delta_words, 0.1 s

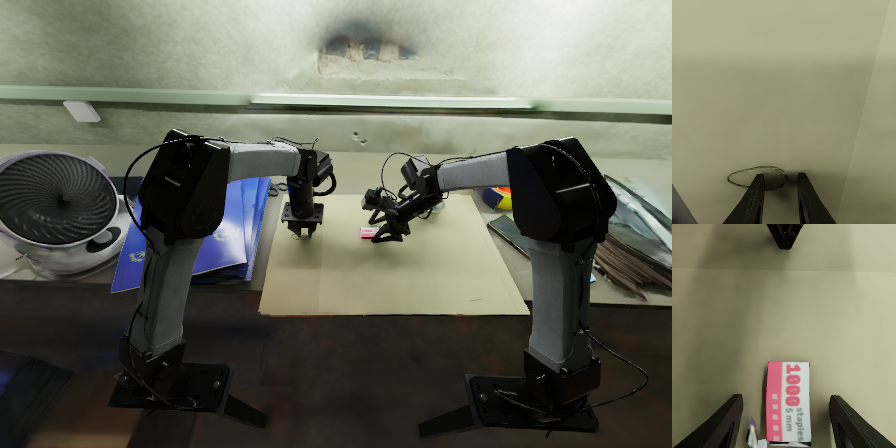R 105 551 468, -70 71 -3, -2 2 100, 66. L -86 557 461, -2 100 -1, 100 2 -6, 27. Camera 582, 0 75 67, 100 0 0

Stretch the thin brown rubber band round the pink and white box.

R right 0 tipaway 0 close 1 L down 4 near 1 tipaway 0 close 1
